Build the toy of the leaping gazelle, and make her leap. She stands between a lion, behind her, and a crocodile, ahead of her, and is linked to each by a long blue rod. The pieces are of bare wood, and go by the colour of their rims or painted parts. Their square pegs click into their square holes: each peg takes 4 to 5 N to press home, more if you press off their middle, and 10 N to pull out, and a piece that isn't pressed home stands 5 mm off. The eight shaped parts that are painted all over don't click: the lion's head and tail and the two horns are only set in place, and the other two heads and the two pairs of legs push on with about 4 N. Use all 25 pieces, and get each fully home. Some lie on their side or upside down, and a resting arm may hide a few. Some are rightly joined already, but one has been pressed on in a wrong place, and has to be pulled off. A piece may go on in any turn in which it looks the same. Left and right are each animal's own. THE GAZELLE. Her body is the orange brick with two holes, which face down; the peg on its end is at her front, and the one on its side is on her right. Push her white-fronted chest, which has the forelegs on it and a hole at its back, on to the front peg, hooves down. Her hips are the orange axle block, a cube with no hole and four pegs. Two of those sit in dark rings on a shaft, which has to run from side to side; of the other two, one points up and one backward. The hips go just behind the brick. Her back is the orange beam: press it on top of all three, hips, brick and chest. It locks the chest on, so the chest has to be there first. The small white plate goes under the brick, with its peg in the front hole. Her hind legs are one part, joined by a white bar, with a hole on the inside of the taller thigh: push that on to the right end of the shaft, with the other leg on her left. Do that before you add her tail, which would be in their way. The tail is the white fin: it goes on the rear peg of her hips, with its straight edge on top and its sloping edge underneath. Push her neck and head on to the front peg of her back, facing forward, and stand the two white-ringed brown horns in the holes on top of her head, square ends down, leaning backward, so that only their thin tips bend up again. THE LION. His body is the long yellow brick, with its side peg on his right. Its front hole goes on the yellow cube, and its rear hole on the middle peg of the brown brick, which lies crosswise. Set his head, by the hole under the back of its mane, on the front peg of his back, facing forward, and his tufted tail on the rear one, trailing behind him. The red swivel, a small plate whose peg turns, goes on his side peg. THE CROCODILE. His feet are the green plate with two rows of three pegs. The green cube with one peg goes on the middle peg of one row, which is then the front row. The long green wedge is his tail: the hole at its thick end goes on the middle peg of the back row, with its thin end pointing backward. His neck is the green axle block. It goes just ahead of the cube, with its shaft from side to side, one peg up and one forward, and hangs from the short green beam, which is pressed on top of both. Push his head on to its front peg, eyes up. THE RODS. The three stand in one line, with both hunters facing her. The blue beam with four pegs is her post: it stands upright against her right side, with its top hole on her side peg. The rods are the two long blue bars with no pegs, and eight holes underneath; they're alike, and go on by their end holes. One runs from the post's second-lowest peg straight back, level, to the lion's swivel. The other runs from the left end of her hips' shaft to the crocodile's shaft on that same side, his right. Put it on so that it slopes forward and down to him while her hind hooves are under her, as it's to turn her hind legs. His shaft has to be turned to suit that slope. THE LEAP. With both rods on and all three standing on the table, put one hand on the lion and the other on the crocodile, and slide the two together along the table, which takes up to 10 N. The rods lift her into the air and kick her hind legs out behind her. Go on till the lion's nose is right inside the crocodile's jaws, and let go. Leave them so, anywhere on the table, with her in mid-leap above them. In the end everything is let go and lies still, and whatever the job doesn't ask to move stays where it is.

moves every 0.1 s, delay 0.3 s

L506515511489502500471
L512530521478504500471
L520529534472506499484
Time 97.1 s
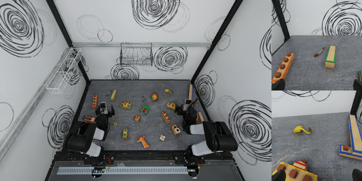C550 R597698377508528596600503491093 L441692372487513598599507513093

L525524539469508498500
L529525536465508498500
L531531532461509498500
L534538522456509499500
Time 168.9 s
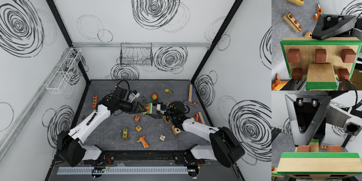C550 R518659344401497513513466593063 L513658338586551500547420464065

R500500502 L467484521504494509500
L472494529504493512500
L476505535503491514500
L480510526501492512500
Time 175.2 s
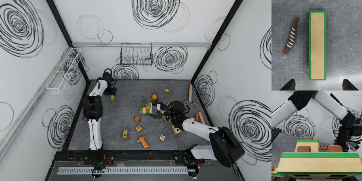C550 R518659344401497513513466593063 L446704407504597526599500485065

hold
hold
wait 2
L500498501
L500498501
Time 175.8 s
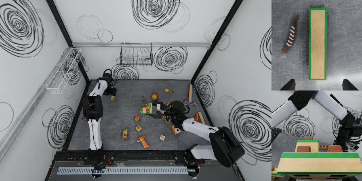C550 R518659344401497513513466593063 L446705407504597525599500486065

L500498501
L500498500
L500507502
L499515503
L500521505
L500522507
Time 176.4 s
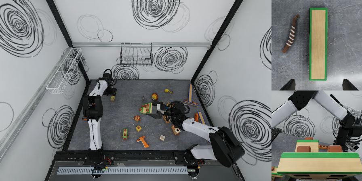C550 R518659344401497513513466593063 L446705407504597525599500486065

L500521507
L500518506
L500514505
L501512505
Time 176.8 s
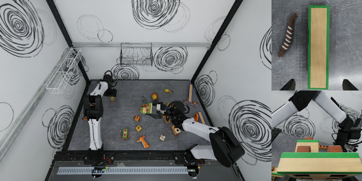C550 R518659344401497513513466593063 L446711408504597525599500486065

L501512505
L501513504
L501513503
L501511502
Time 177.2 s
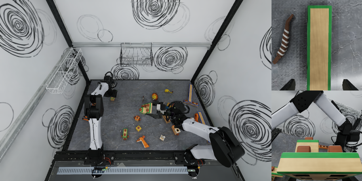C550 R518659344401497513513466593063 L446714409504597526599500486065

L501507501
L502505501
L501505500
L501505500
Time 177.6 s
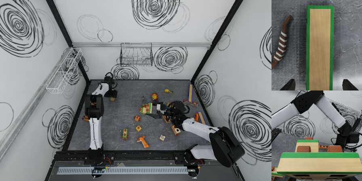C550 R518659344401497513513466593063 L446716410504596526599500487065

L501505500
L502505499
L501505499
L501505499
L501504500
L501504500
L502504499
L501504499
L501504499
L501504499
L501504499
L501504500
L501504499
L501504500
L501502500
L501502500
L501502500
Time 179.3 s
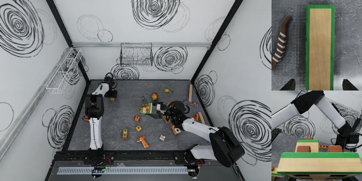C550 R518659344401497513513466593063 L446717410504597526599500487065

L501502500
L501502500
L501502500
L501502500
L501502500499501500460
L501502500499501500460
L501501500499501500472
L501501500500501500487
L501501500500501500487
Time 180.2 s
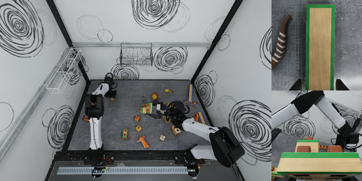C550 R518659344401497513513466593063 L446718410504597526599500487032

L501501500500501500487
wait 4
R496497515494506503490 L501492496498500500490
R491495530487511506490 L502483493497500499490
R485496543481515509490 L509471491497501496490
R482495548479517512490 L516458491498501492490
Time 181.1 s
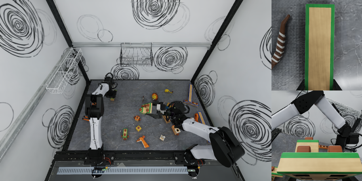C550 R518659344401497513514467593063 L446718410504597526599500487032

R483497543481515511490 L531446490500502485490
R485498538484513511490 L545436488502503478490
R491496523491509508490 L556426482502504474490
R495495510496505505490 L562418478503505471490
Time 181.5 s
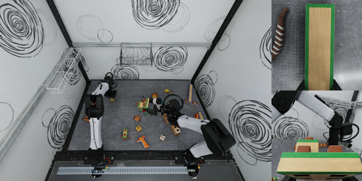C550 R513662357404495527527488595063 L448714407508598520599495486032

R499493502500502503490 L561415474503505470490
R500491501501501503490 L560416470501505469490
R500492501502501502490 L558418468500505469490
R500492501502501502490 L559420468498505469490
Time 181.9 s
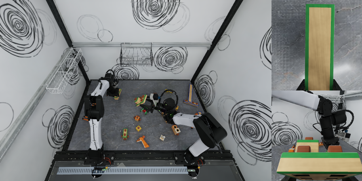C550 R511664363406494533533497594063 L463699402530594518595473482032

R500492501502501502490 L561420467497506468490
R500492501502501502490 L562419466496506468490
R500492501502501502490 L560418464495507468490
R500493501 L557416462495508468490
